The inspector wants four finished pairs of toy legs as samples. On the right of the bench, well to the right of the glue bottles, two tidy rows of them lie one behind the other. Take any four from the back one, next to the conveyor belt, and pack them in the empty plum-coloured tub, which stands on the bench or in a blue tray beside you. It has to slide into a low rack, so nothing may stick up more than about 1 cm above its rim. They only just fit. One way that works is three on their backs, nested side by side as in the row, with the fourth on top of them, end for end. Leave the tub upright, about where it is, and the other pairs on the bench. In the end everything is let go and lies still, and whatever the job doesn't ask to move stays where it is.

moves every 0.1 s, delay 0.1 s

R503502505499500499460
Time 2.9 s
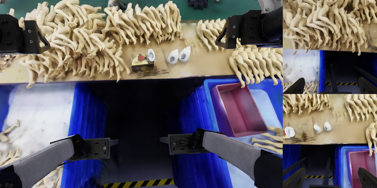C571 R567572313497589545600501504092 L429571306497589545600500508092

R505505509498501497460
R511514527495501494461
R516520542492501491481
R519527560492500487490
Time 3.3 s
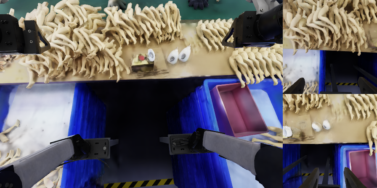C571 R569576317498592539600500504040 L429571306497589545600500508092

R520529570493499485500
R521530572496499483500
R521528573499499482500
R521529573501500481500
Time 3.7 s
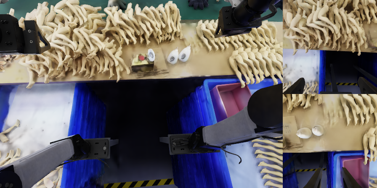C571 R574590337508596527599490506035 L429571306497589545600500508092

R521528574503500481500
R521529575505501481500
R522530575507501480500
R521531574509502480500
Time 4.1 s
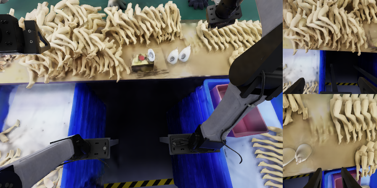C571 R579604360522594526597475506035 L429571306497589545600500508092

R520531574511502480500
R516529568511503482500
R514527562511503484500
R509518543509502488500
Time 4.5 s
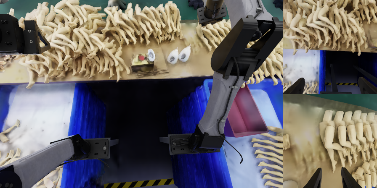C571 R585618381537588531592461503035 L429571306497589545600500508092

R505510526506501491500
R502500513504500494500
R501495510504500495500
R500496508503500496500
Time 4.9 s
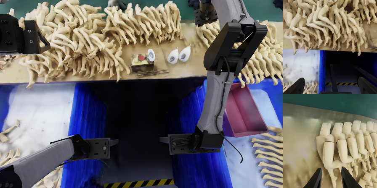C571 R586623388542584534590456500035 L429571306497589545600500508092

R500497507502500496500
R499497506501500496500
R499497506501500496500
R499499503501500497500
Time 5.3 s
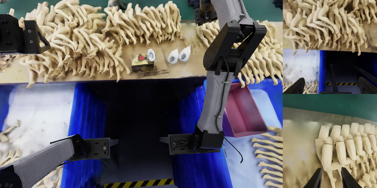C571 R586622390543582537589454499035 L429571306497589545600500508092

hold
R501502498
R502500499
hold
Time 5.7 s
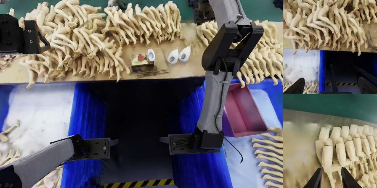C571 R586623390545582536588452499035 L429571306497589545600500508092

hold
hold
R501500503502500500500
R501501507504500500500
R503508510505500500500
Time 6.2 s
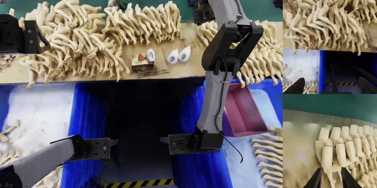C571 R586623390545582536588452499035 L429571306497589545600500508092

R504512512506500500500
R506517511505501500500
R509519509504501500500
R511516509503501500500
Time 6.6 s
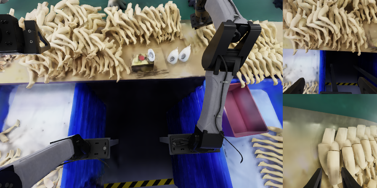C571 R586630392545581538588452499035 L429571306497589545600500508092

R511520507
R510517505
R511517502499501501500
R509514501
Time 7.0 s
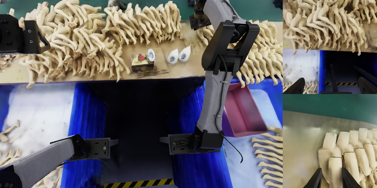C571 R587633394545580540587451498035 L429571306497589545600500508092

R507512500
R505510501
R503507501
R503506501
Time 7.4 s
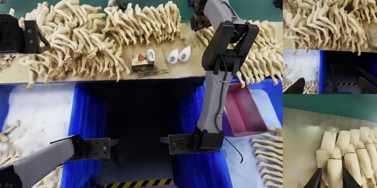C571 R588635393546580539587451498035 L429571306497589545600500508092

R503506501
R502506501
R501503501
R500502501499500501474
R500502500499500501474
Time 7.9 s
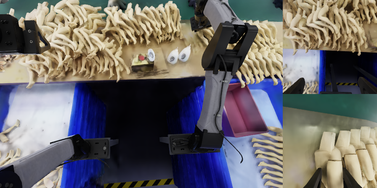C571 R589635394546580539587451497029 L429571306497589545600500508092

R498504498499499501487
R498504496498500501490
R498504496498500501490
R498504496498500501490
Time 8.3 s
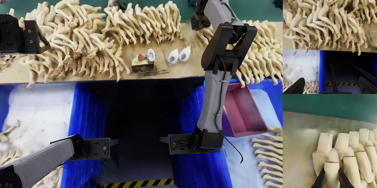C571 R590635395546580540587451497020 L429571306497589545600500508092

R497493493
R496482491
R493474486
R490466482498499502490
R489454468496498504490
R491440460496498505490
R497431446496497508490
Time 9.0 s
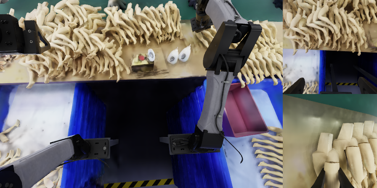C571 R587634388542584533589455502020 L429571306497589545600500508092

R505425438497496510490
R516436426497497512490
R527449422497498513490
R532466419498500514490
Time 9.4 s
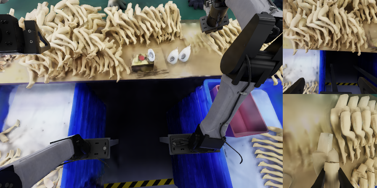C571 R589620367531591527594466507020 L429571306497589545600500508092

R532477421499501514490
R532482423503503512490
R533483427507506510490
R537484431511510507490
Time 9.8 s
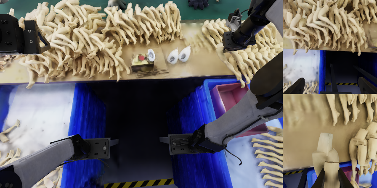C571 R602618338517597517598483501020 L429571306497589545600500508092

R542484438515513503490
R549487442518518498490
R553490443519521494490
R551494448518522491490
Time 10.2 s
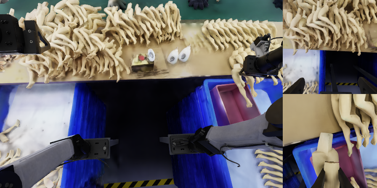C571 R615621310512597519597492478020 L429571306497589545600500508092

R549497453516522490490
R535495471512515491490
R524493484508509492490
R515487498507503492490
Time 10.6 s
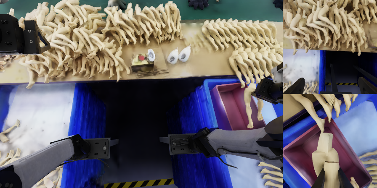C571 R626626291518596521588494453020 L429571306497589545600500508092

R510484506506499492490
R509482508506499492490
R509481507506499492490
R509481507506499492490
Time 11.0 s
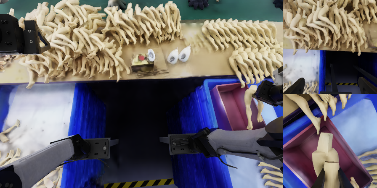C571 R627627290519596522587494451020 L429571306497589545600500508092

R508481507505499492490
R507484506505499493490
R505490504503499496490
R503496503
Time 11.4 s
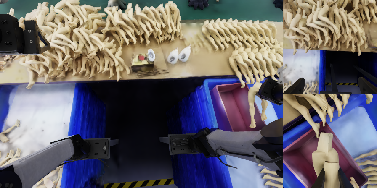C571 R629623292525593526587491452020 L429571306497589545600500508092

R502499501
hold
hold
R506500502501503497490
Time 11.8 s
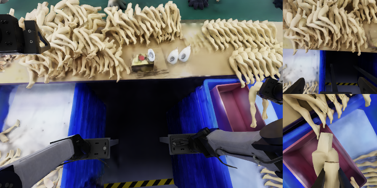C571 R629623292525593527587491452020 L429571306497589545600500508092

R511501503502506494490
R512510503503508493490
R510520501503510492490
R506529499502508494490
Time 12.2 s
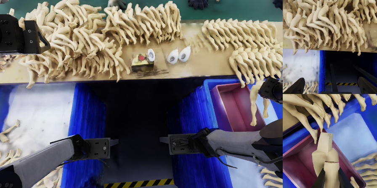C571 R631625293529591529585489449020 L429571306497589545600500508092

R506531499501506495490
R506531501501505495490
R504534502500504496490
R500539504499504498490
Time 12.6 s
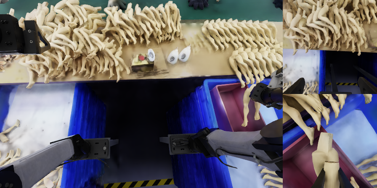C571 R630633292533589530583487446020 L429571306497589545600500508092

R498539507498504499490
R498537509498503499490
R498536509498503499490
R497533504498503499490
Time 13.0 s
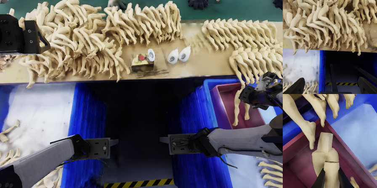C571 R628644294532590530584488447020 L429571306497589545600500508092

R496531501497503500490
R496523497497503501490
R496518496496503501490
R496513496496503501490
